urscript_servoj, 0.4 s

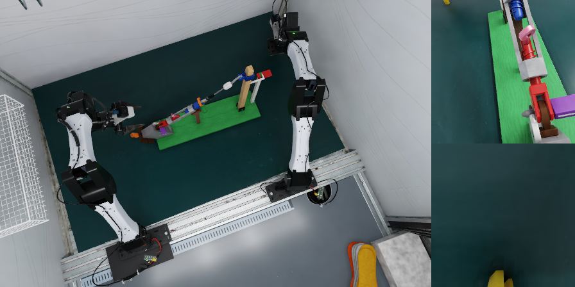R joints -18 148 132 -46 -7 -13, 588 -472 38, 50 -3 -87, -6 -100 0, 41. L joints 0 129 113 -82 65 110, 418 156 169, -5 -91 -42, -97 14 -19, 63. Camera 9 12 1093, 23 -8 -97, -34 -94 0
servoj([-0.3143, 2.5786, 2.3029, -0.7944, -0.1202, -0.2201]) # right
rq_move(141) # right
servoj([0.0047, 2.2499, 1.9742, -1.4390, 1.1296, 1.9281]) # left
rq_move(78) # left

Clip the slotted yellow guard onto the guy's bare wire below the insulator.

servoj([-0.3102, 2.5786, 2.3029, -0.7874, -0.1202, -0.2140]) # right
rq_move(155) # right
rq_move(77) # left
